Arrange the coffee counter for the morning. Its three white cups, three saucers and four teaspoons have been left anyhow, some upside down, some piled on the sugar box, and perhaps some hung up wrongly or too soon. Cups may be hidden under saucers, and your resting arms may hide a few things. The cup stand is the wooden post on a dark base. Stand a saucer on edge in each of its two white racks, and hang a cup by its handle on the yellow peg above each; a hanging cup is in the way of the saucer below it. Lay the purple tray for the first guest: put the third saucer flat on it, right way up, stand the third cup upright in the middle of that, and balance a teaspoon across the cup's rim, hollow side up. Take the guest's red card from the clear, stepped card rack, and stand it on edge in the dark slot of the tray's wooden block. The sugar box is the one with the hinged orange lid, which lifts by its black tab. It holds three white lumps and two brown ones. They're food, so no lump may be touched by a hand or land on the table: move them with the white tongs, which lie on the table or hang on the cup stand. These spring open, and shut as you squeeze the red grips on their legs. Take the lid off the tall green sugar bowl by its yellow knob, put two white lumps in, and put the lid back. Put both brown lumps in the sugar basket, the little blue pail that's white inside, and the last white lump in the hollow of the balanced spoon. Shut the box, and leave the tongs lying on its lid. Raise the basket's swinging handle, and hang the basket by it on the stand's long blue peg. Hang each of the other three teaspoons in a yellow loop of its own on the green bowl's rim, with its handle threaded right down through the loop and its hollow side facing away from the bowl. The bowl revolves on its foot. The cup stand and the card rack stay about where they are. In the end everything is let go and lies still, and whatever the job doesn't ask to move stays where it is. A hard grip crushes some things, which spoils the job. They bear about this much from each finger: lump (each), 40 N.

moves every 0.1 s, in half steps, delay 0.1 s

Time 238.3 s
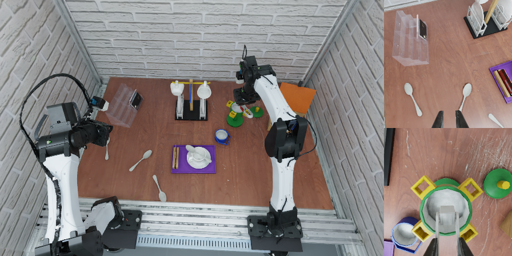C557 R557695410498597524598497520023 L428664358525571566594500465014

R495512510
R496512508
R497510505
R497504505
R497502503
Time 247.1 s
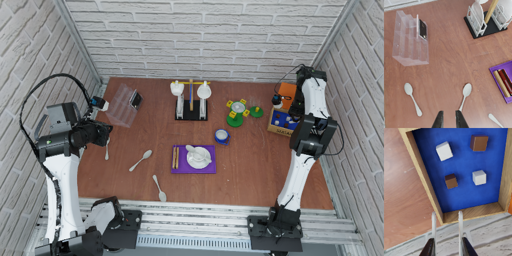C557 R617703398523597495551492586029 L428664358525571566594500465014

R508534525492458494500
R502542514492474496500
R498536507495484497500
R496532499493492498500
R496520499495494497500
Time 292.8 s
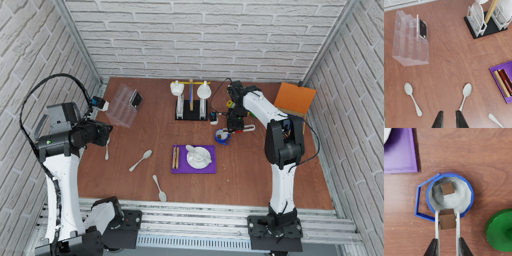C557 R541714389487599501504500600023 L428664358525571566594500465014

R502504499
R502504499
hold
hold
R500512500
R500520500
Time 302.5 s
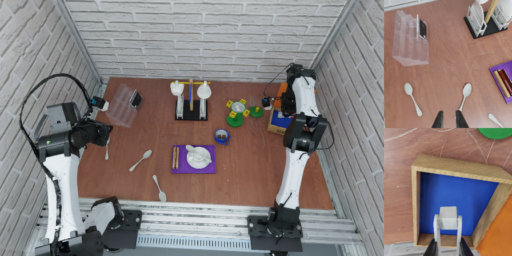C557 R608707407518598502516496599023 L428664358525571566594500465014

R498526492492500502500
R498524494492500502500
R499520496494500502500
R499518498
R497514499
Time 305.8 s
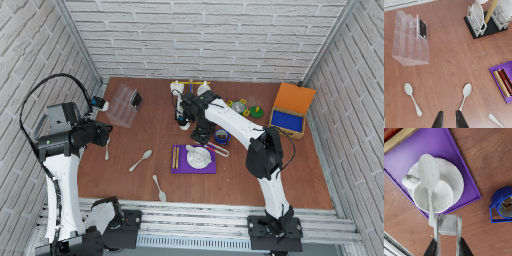C557 R511700366506600497550499587023 L428664358525571566594500465014

R463522491502506506500
R482518502502506506500
R489514506504504505500
R487504506504504507500
R489502506504502505500
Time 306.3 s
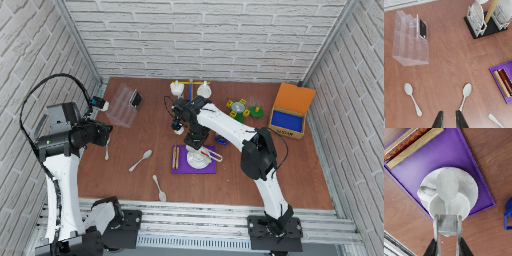C557 R505704362507600496552500585023 L428664358525571566594500465014

R489498506504502505500
R491496505504502505500
R490496503502502506500
R494496502
R496496499
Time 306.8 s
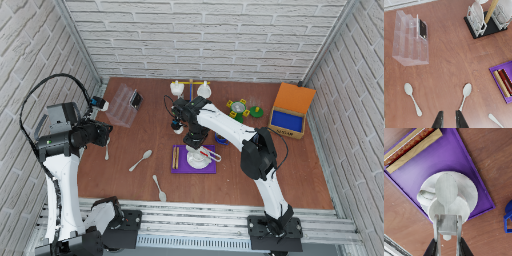C557 R504704363505600497553500585023 L428664358525571566594500465014

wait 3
R502496499
hold
hold
R500496500
R500496500
R500496500
R498502501499500498500
R496506501495500497500
R494512502492500496500
R491518505491500497500
R493528504489500493500
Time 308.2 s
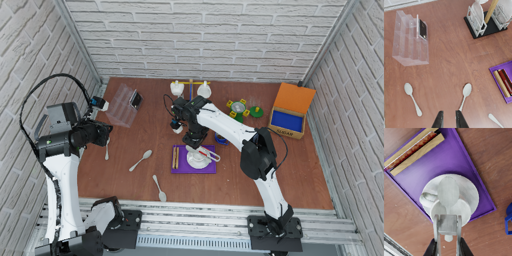C557 R503704363503600497553501585023 L428664358525571566594500465014

R498534501489500493500
R500530500492500494500
R501526502492500496500
R501530502494500496500
R501530502494500496500
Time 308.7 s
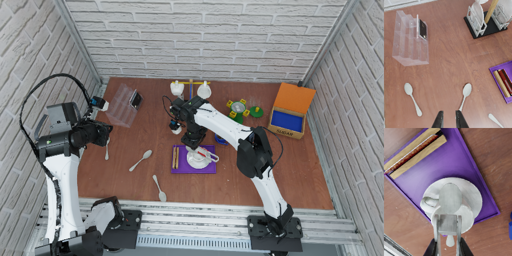C557 R502706363505600494553503584023 L428664358525571566594500465014

R501530502494500496500
R503530501494500496500
R503530501494500496500
R504528499494500494500
R503526501494500496500
R502522499494498496500
R501512502
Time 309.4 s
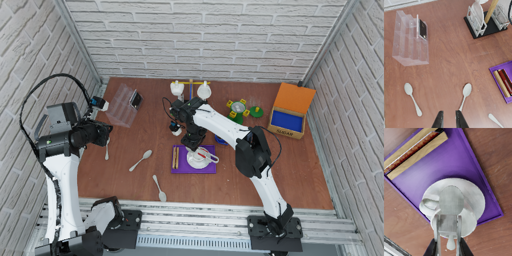C557 R502709363506599492554504584023 L428664358525571566594500465014

hold
R499496503
R501494502
R501494502
R501496502
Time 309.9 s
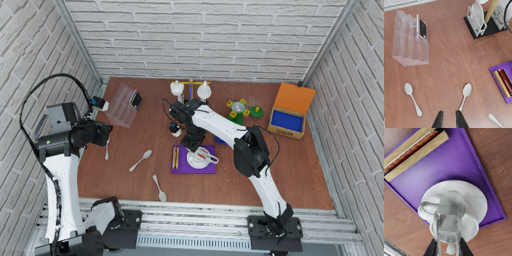C557 R502711363507599491553504585023 L428664358525571566594500465014

R499494503
R501496502
hold
hold
hold
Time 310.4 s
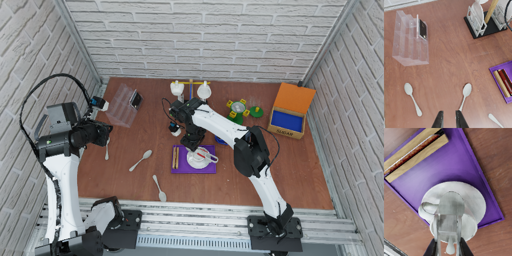C557 R502710363506599491553504585023 L428664358525571566594500465014

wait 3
R505504496
R510506497
R510510497
R504508501
R499506503
R495504504506500504500
R497502503
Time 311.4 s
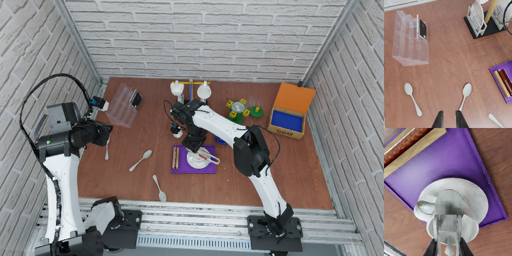C557 R504713363508599489553505585023 L428664358525571566594500465014

hold
R499494503
R498494501
R498494501
R498494501
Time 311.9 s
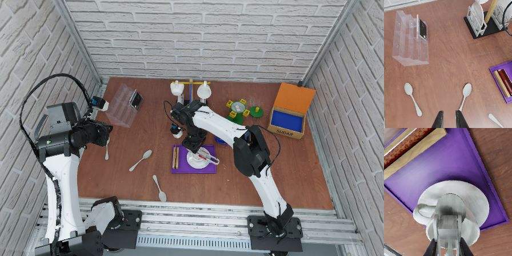C557 R503714363507599490553505585023 L428664358525571566594500465014

R499494503
R499494503
R498494501503500501514
R498494501503500501505
R498494501
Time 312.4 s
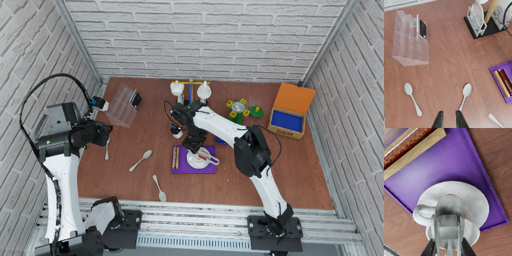C557 R503714363507599490553505585030 L428664358525571566594500465014

R501492502501500502495
R500492500
R500494500
hold
hold
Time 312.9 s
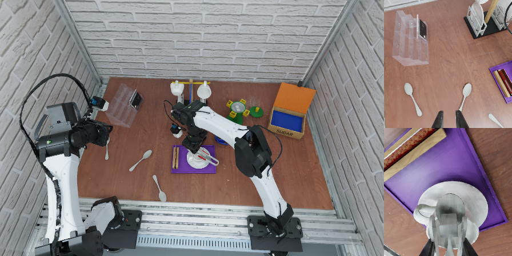C557 R503713363506599491553505585029 L428664358525571566594500465014

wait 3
R500488500
R500478500
R502470499499500498500
R504466494
R504458494
R503450497
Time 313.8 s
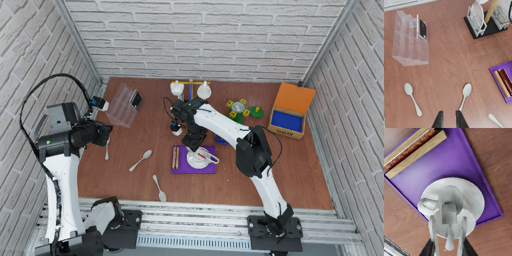C557 R503708363506599491553504585029 L428664358525571566594500465014

R516460505503506501500
R534484508501510502500
R587512502497518499500
R623514509500526500500
R650508510503532501500
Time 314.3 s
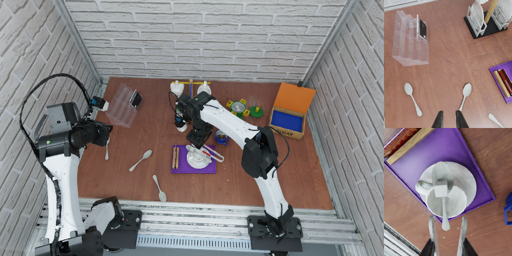C557 R511702363506599491558505582029 L428664358525571566594500465014

R654502516506532504500
R650510515505530503500
R649518513503530501500
R631530521503528501500
R618536527503526501500
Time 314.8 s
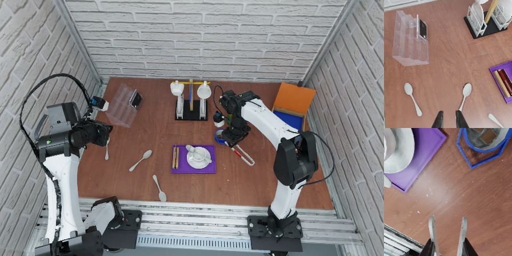C557 R546701363503599490577504564029 L428664358525571566594500465014

R609550545504528501500
R611562557504530501500
R609572564503532501500
R606586562498534501500
R594592556492530501500
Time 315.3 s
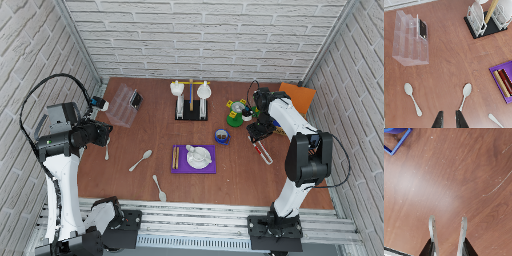C557 R571707370500600493590503543029 L428664358525571566594500465014

R584584553494528500500
R571568551496522501500
R561556546498520501500
R538542532499512503500
R517534520498506501500
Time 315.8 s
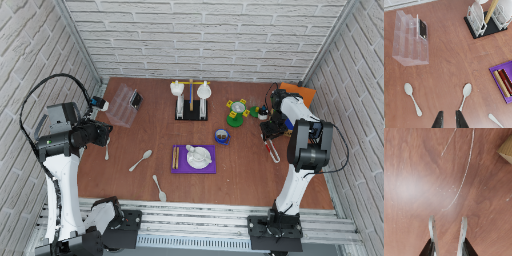C557 R587718378498600490597504526029 L428664358525571566594500465014

R503526510
R499524509
R499524509
R499524509
R498522507
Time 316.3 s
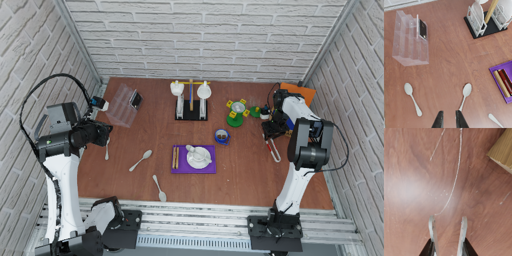C557 R589719379498600491597504524029 L428664358525571566594500465014

R499514504
R499506503
hold
hold
R500514500
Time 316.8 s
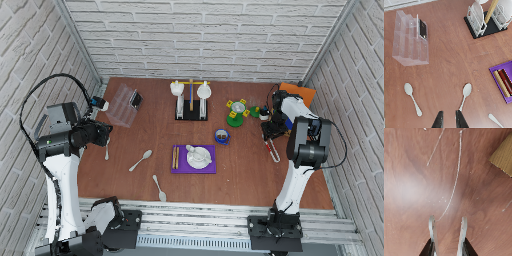C557 R589722380498599490597504524029 L428664358525571566594500465014

R500524500
R499532498
R498534494
R498534488
R498532486
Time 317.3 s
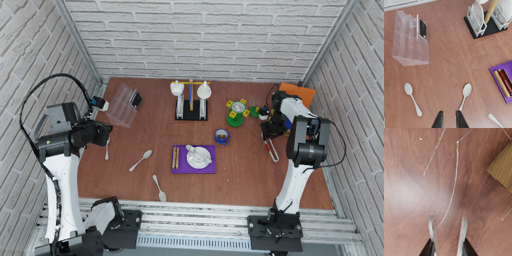C557 R589724382498600492597504524029 L428664358525571566594500465014

R498532486
R498528486
R498528486
R497528484
R496524482
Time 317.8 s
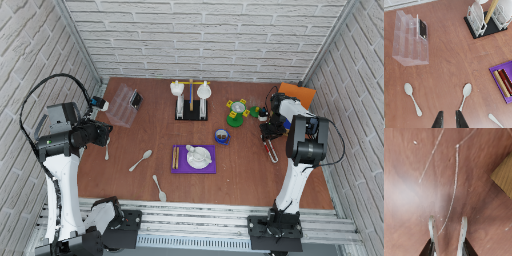C557 R589727382498600492597503524029 L428664358525571566594500465014

R498520482494500502500
R498516482
R498514482
R496514480494500502500
R496514480494500502500
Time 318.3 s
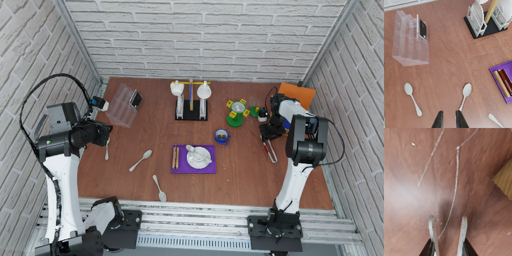C557 R589729382498600492597504524029 L428664358525571566594500465014

R497510484
R500504494
R499500498498500501522
R499500498500500500522
R499500498500500500512
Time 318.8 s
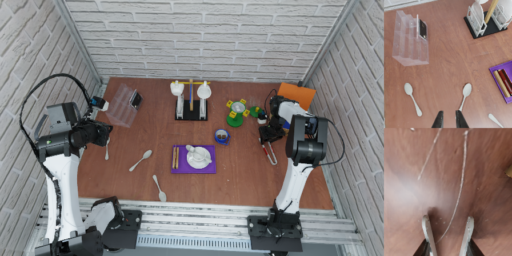C557 R589730380497599490597505524038 L428664358525571566594500465014

hold
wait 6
R501486502
R501474504
R503456501498500501500
R503436501
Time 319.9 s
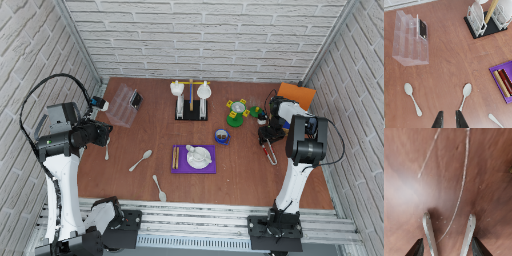C557 R588730379497599489597505524050 L428664358525571566594500465014

R507416515504502499500
R511406522508504499500
R533398557528514497500
R555396585547524495500
R578390611565534492500
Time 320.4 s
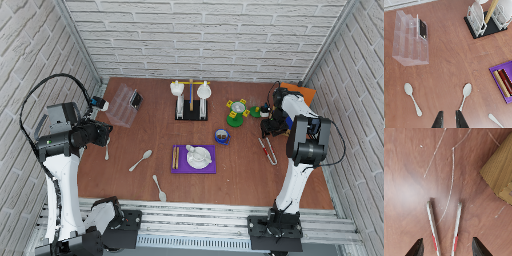C557 R591719384497600493598504521050 L428664358525571566594500465014

R592384634577540490500
R597376652585542489483
R600366661591544490483
R604358660593544489490
R605350657595544488500
